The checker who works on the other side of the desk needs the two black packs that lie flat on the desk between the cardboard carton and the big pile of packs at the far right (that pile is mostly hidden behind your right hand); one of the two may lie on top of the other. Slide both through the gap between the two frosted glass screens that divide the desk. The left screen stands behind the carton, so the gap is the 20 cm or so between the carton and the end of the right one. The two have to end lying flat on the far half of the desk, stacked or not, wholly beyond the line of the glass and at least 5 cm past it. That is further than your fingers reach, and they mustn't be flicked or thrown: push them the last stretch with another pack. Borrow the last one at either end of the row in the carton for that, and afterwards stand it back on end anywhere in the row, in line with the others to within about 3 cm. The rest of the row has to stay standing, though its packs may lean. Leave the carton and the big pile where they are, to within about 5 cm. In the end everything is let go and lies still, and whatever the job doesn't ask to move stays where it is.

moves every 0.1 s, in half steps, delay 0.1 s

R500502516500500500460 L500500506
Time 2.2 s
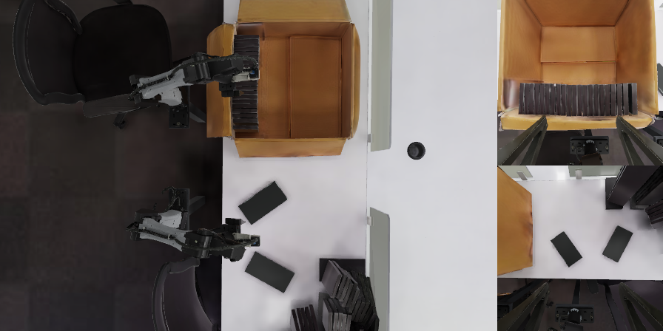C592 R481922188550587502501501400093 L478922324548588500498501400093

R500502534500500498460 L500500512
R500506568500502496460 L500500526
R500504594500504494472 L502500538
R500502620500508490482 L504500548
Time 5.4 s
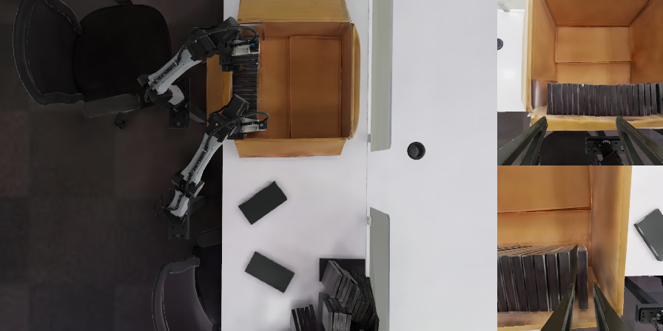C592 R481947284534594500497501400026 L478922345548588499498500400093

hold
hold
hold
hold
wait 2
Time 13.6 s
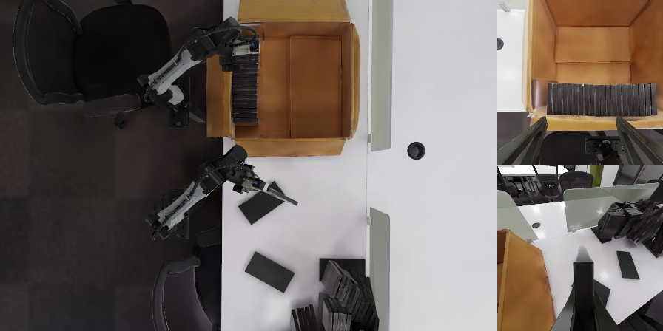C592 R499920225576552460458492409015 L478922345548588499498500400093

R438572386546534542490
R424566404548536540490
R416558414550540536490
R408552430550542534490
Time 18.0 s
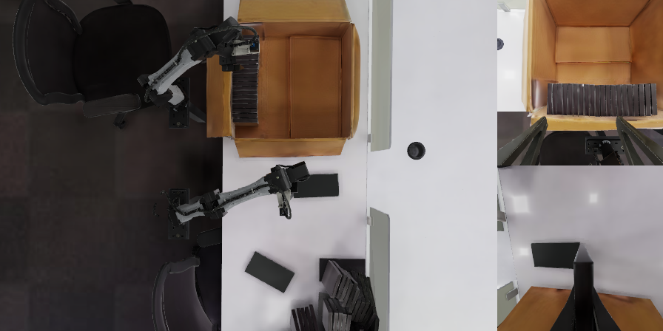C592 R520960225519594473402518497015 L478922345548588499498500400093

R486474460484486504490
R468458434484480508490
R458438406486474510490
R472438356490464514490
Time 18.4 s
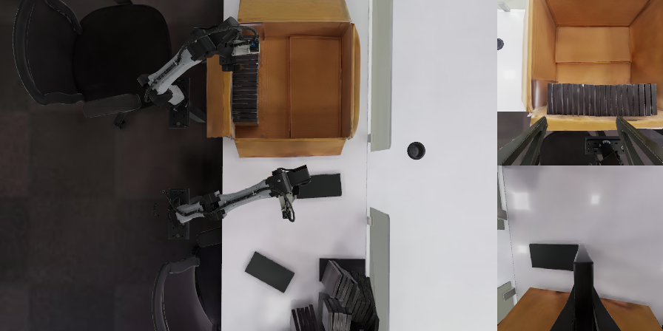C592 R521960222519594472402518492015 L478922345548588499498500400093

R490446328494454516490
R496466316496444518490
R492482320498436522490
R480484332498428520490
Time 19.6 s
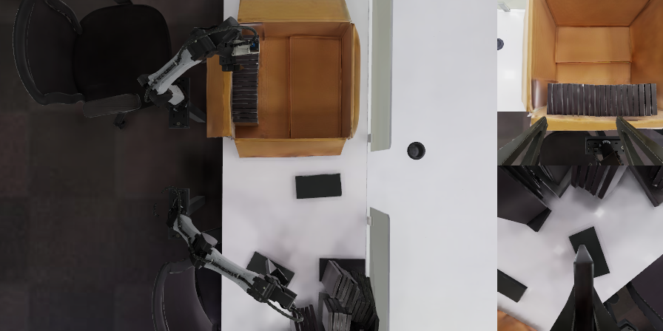C592 R508953136521597485426505433015 L478922345548588499498500400093

R440476392482436494490
R462504432486448494490
R480530466490460496490
R496544498494472498490
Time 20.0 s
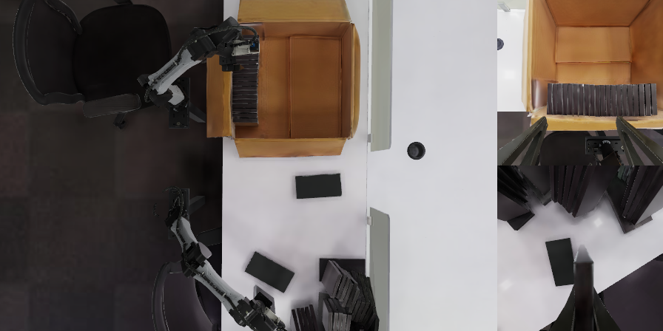C592 R497954117526595484441503419015 L478922345548588499498500400093

R508534506494478496490
R510500502492486492490
R510496500494488494490
R506496502496492498490
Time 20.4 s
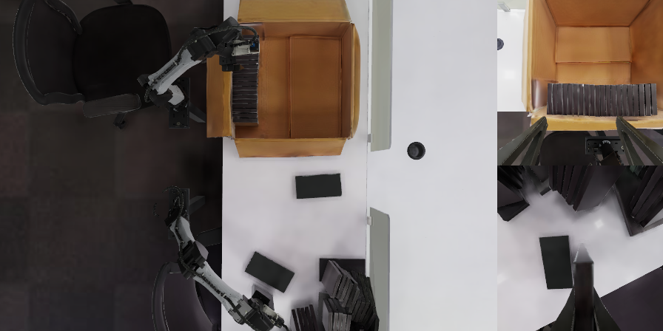C592 R497960117527595485447502415015 L478922345548588499498500400093

R502494506498492500490
R498494508500492502490
R496494508500492502490
R496494508500494502490
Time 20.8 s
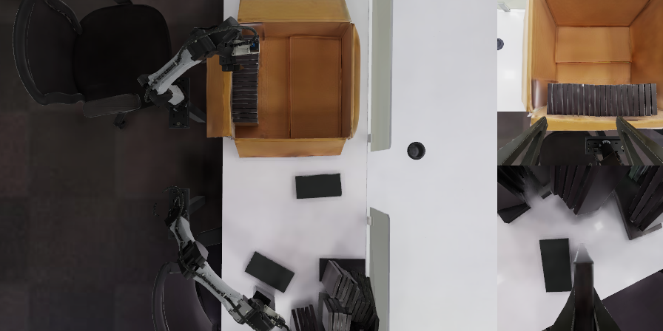C592 R498960116529594484449502414015 L478922345548588499498500400093

R496494508
R496494508
R496494508
R496494506
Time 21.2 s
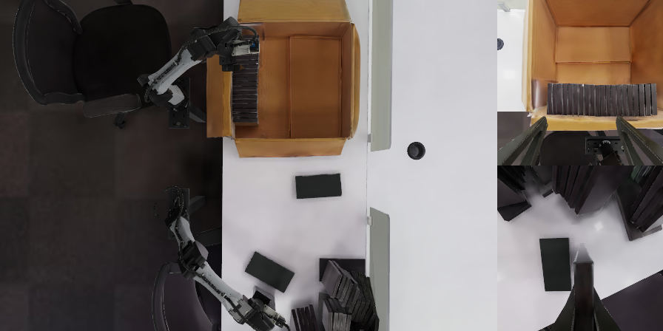C592 R498960116529594485450501413015 L478922345548588499498500400093

R496494506
R498494504
R500496502
R500496500
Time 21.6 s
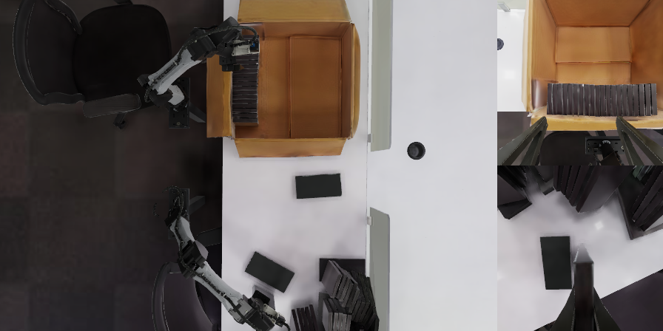C592 R498960117528595485451501413015 L478922345548588499498500400093

R502496498
R502496498
R502496498
R502496498
R502496498
R502496496
R502496496
R502496498
R502496498
R502496498
R502498496
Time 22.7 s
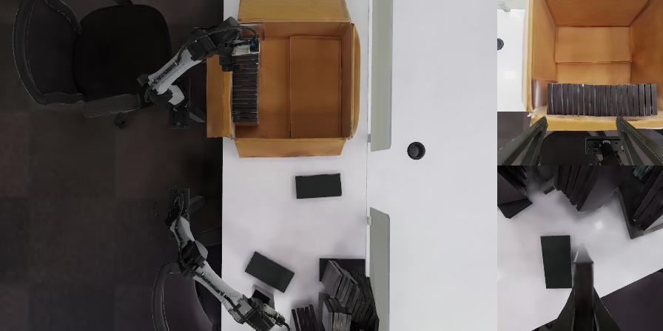C592 R497960118528595486451501413015 L478922345548588499498500400093

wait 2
R508500508
R514500520
R526500538500496498490
R530502550500494500490
R536510558500482502490
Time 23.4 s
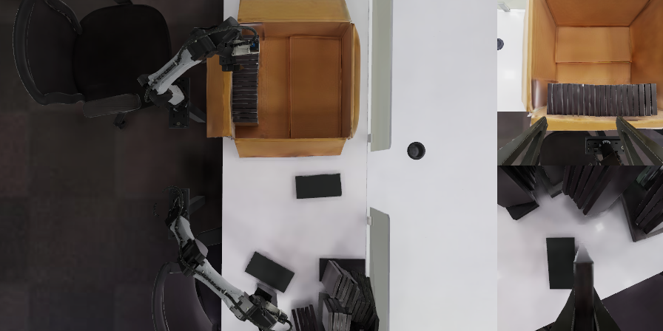C592 R501958121530594485453501412015 L478922345548588499498500400093

R538516562502472504490
R540520568502462504490
R542520576502454504490
R540520584504450504490
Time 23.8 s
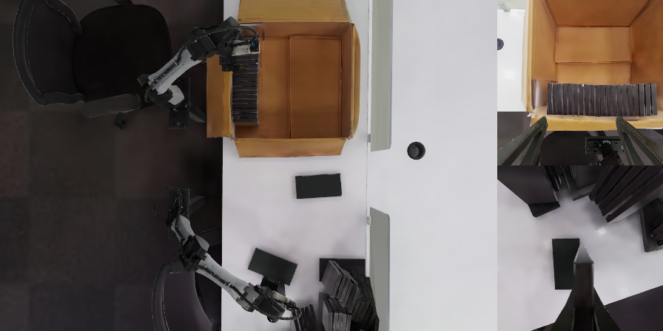C592 R507957129533594488463501407015 L478922345548588499498500400093

R538520590504448506490
R530522592504448506490
R524522594504448506490
R516520596504448506490
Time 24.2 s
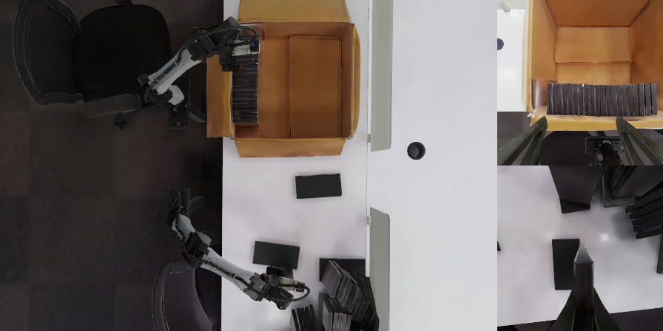C592 R515957144535594496490500400015 L478922345548588499498500400093

R508522600504448508490
R498522604506448508490
R490520604506450508490
R480518604506456508490
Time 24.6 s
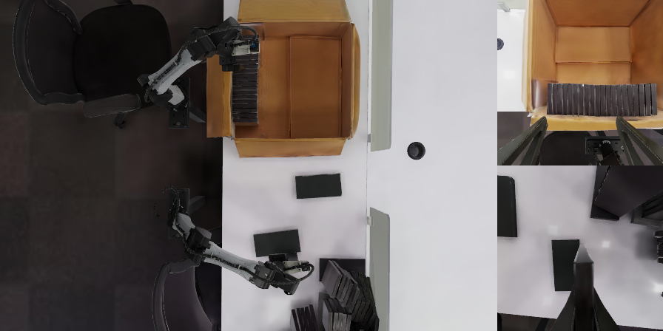C592 R519958158535594504516499401015 L478922345548588499498500400093

R474518602506460508490
R464518600506472508490
R460518594504482508490
R454518590504498508490
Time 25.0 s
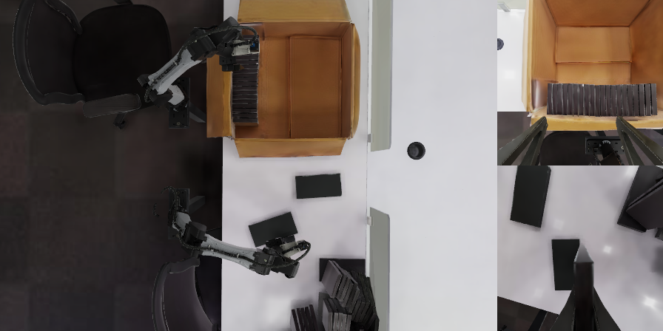C592 R518958172533594511533500405015 L478922345548588499498500400093

R454516584504512506490
R454518578502522506490
R456518574502528506490
R462520570500528504490
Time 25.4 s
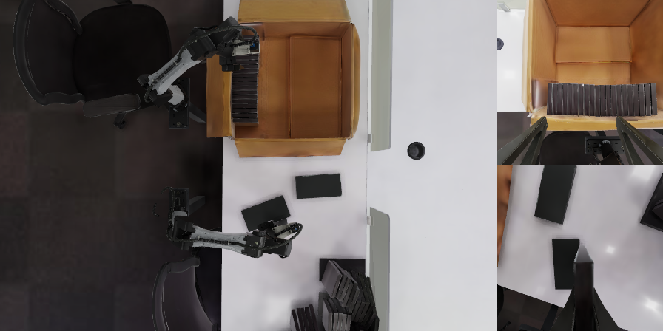C592 R510957190532594513534501406015 L478922345548588499498500400093

R466522568500528504490
R474522552498524504490
R480522538498520506490
R482510500496520506490
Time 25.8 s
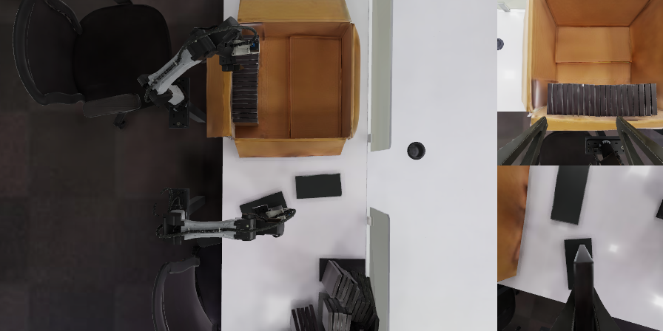C592 R505957203533594512528503404015 L478922345548588499498500400093

R480500474496520506490
R466484454496530506490
R452474446496538508490
R442482454496554508490
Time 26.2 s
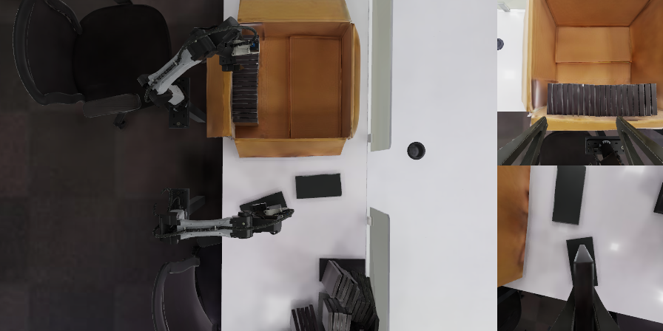C592 R502954203535593510520503402015 L478922345548588499498500400093

R436492468498566508490
R426506478498582510490
R416520484500594514490
R412524486498602514490
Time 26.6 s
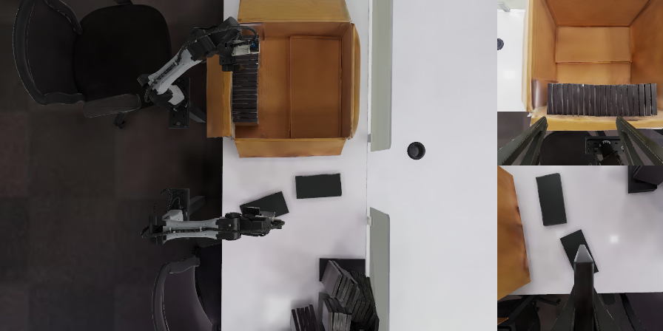C592 R495947199539592501495504400015 L478922345548588499498500400093

R412524482498610514490
R412522488496614514490
R412524494494616512490
R414526504492614512490
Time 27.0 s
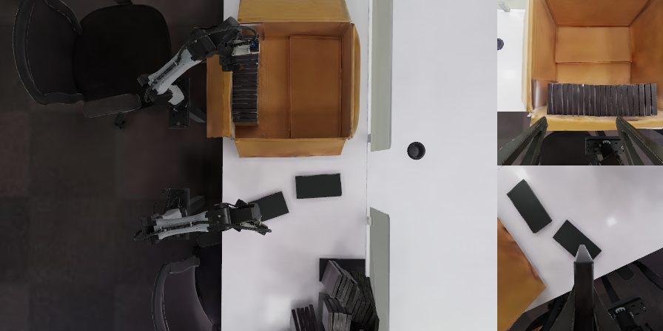C592 R483947203532594487447507415015 L478922345548588499498500400093

R416522508490614512490
R424520504488606510490
R434518502486598510490
R450534496484580510490
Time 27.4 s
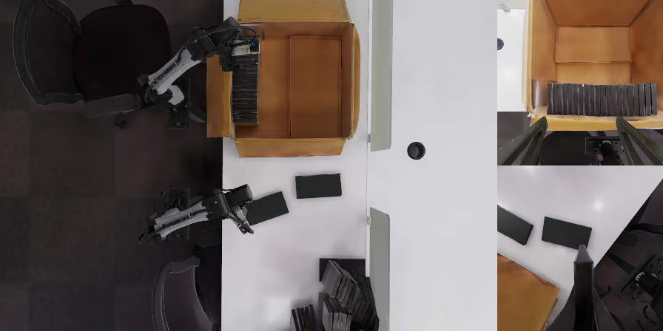C592 R472948209521595478415506449015 L478922345548588499498500400093

R458550492484566510490
R472562486482546508490
R478570482482530510490
R488554482482518508490
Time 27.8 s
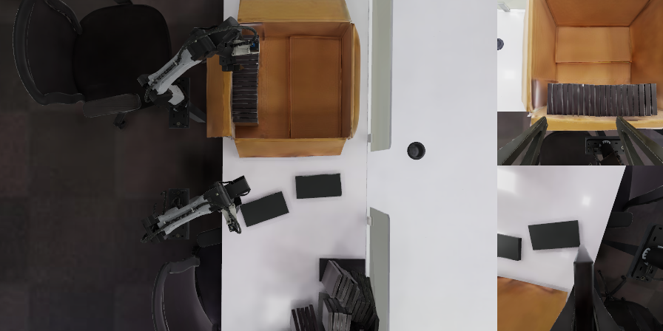C592 R467953212512596474403506475015 L478922345548588499498500400093

R496536482484512508490
R496524480484506508490
R494522478482504510490
R490522478482502512490
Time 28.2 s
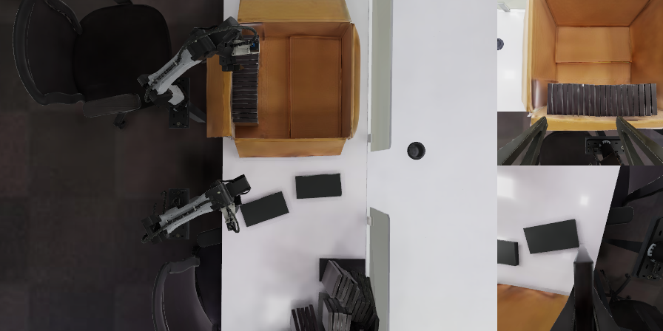C592 R467956212512596473402507480015 L478922345548588499498500400093

R490520476482502512490
R490518478484502510490
R490508482488500508490
R492502488492500504490
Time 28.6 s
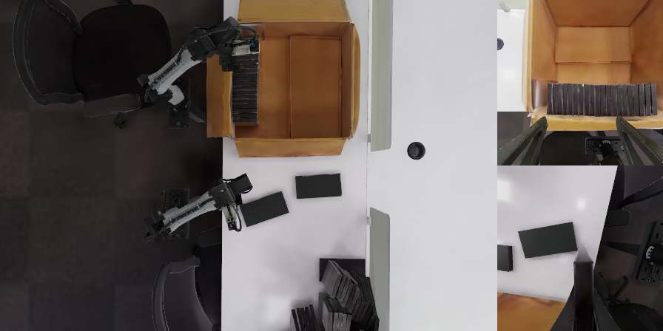C592 R467959211509595469402503481015 L478922345548588499498500400093

R494500492
R494500496
R496500498
hold
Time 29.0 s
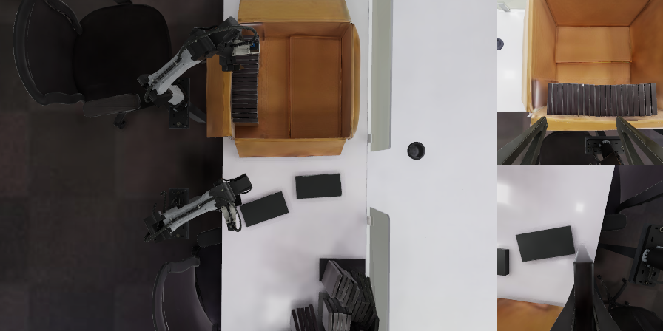C592 R466959209508594466402501481015 L478922345548588499498500400093

hold
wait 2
R500484500500496502490
R498468498500492502490
R504448488500478502490
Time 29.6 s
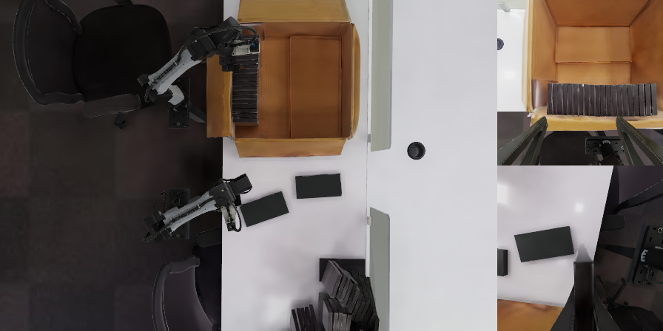C592 R465958209507594465402500481015 L478922345548588499498500400093

R512434480502464502490
R526448466502444502490
R536462454502428502490
R550476448502412500490
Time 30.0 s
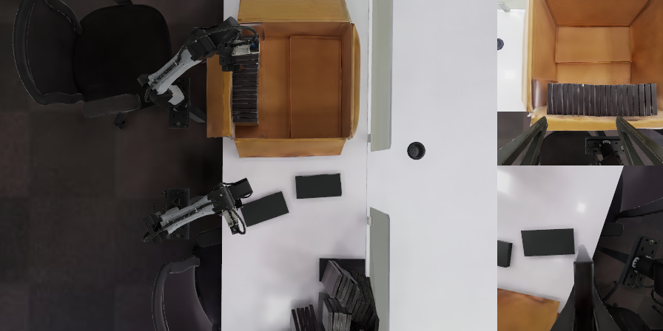C592 R467953207508594467405498469015 L478922345548588499498500400093

R566482448504398498490
R578490450504390496490
R586490456508384492490
R594488468510382490490
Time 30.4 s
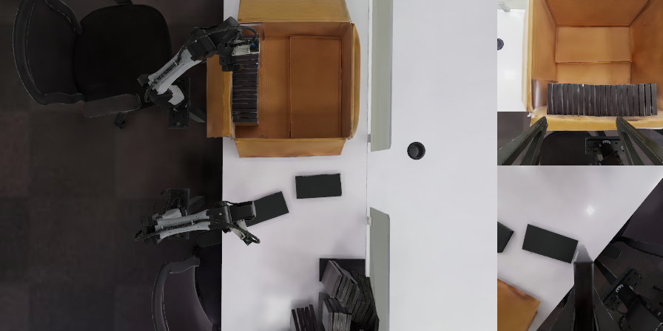C592 R472951195515595472422494437015 L478922345548588499498500400093

R602484478510380486490
R612484490510380482490
R622482496510382480490
R624478496508388478490
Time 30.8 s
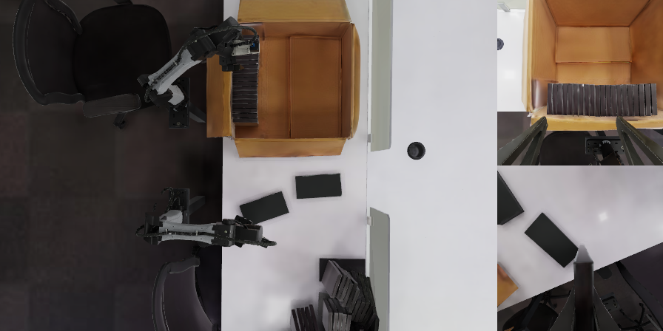C592 R482953186522597488466496406015 L478922345548588499498500400093

R620474496508394476490
R606474498508406476490
R594474498508418478490
R572498504508438480490
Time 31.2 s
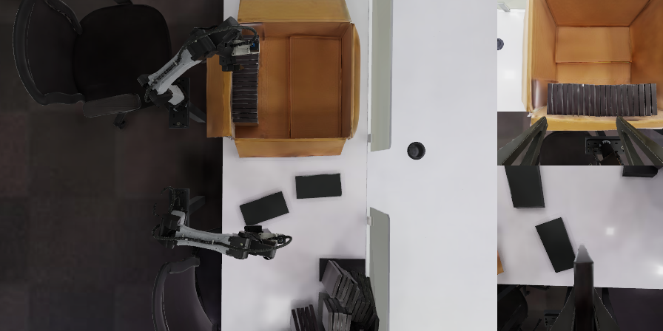C592 R494953182524597501505499400015 L478922345548588499498500400093

R556520508508454482490
R538534514508470484490
R534538512508482484490
R532524520508490484490
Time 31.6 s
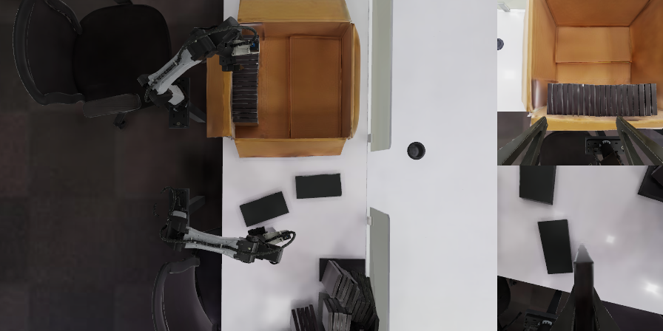C592 R499958182523597508528501404015 L478922345548588499498500400093

R532506526508492482490
R526504540508496482490
R520504554508496484490
R514504570508502484490
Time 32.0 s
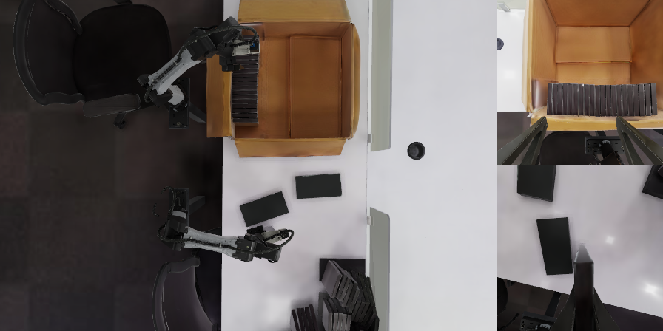C592 R498960183525597507528499404015 L478922345548588499498500400093

R508504578510508488490
R500502580512512490490
R496502580514516492490
R492502578516516494490
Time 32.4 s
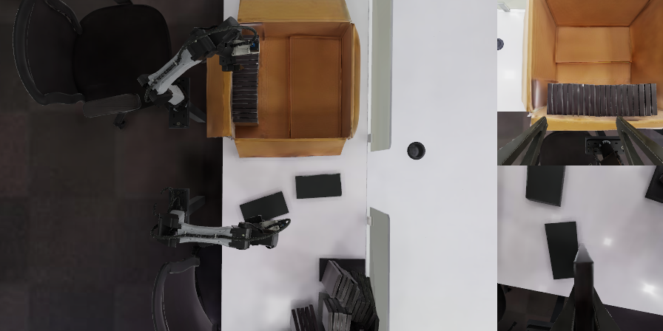C592 R498960191529596503525495403015 L478922345548588499498500400093

R488500578516516494490
R490500570516512496490
R492500562516508496490
R494484536516508496490
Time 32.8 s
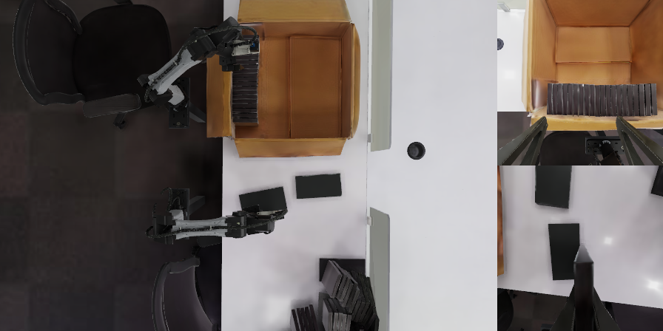C592 R495960200531595501518495402015 L478922345548588499498500400093

R492468516514508496490
R482450502514520496490
R474432490514534494490
R470434494512554488490
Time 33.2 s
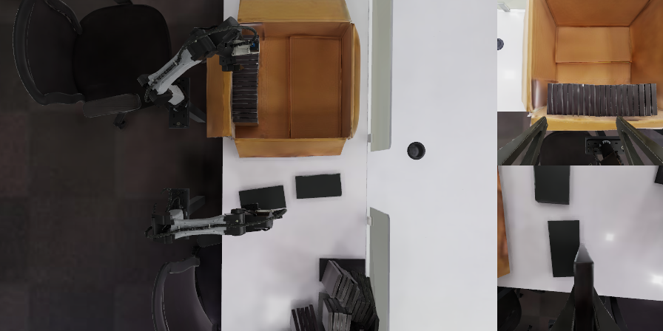C592 R492960201527596500512497401015 L478922345548588499498500400093

R470440498508570484490
R462452502506586482490
R456464506506596482490
R450472506506604484490
